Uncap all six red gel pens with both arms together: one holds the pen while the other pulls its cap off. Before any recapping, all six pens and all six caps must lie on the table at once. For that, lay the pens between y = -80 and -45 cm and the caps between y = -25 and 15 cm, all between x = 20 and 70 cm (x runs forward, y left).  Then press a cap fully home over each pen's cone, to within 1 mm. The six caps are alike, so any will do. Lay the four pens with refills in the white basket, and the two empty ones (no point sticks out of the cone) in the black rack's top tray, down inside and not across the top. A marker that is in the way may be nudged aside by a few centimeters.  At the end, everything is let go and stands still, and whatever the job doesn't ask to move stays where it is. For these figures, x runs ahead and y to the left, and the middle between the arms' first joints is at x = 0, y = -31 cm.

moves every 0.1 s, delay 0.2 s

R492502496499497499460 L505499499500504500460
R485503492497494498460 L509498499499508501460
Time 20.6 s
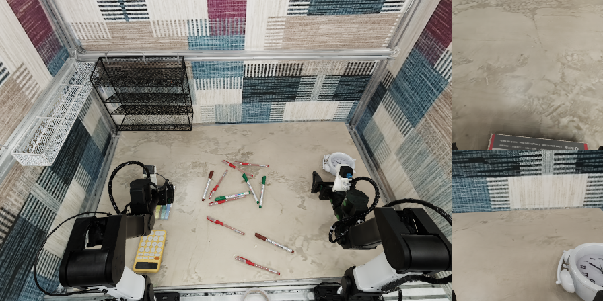C551 R589683379496512599600506503094 L431701377498553585600502501094

R473506485495490496460 L518497497498514501460
R463507479493486494476 L525494497498519502477
R467507481494487495485 L523490499499518501486
R467511480492487494500 L524487500500519501500
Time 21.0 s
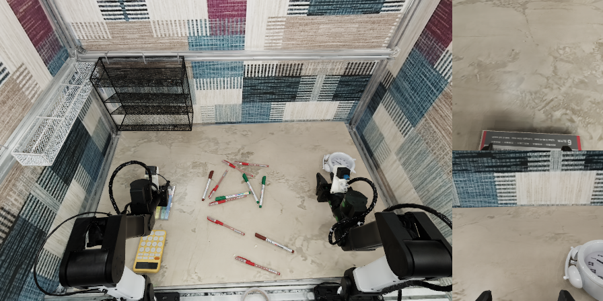C551 R583683376489515598599504511035 L434703376505556583600503492034

R465516479490486493500 L527486500500521501500
R469515481491487494500 L524488499500519501500
R469516479490487493500 L526488498500520501500
R467518478489486493500 L528488497500522501500
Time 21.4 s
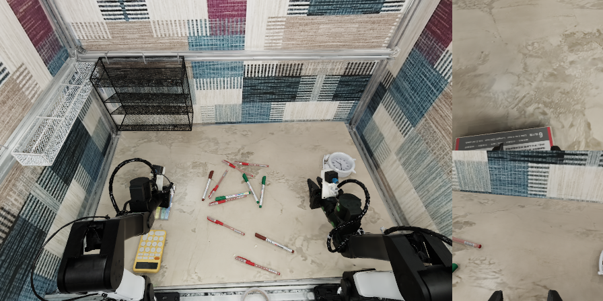C551 R572683371476520595597499525032 L440701375518557580597503476032

R470516479490488494500 L525488498500520501500
R469515479491487493500 L528487498500521501500
R468516479490487493500 L530487496500523501500
R472512482492489494500 L528488496500520501500
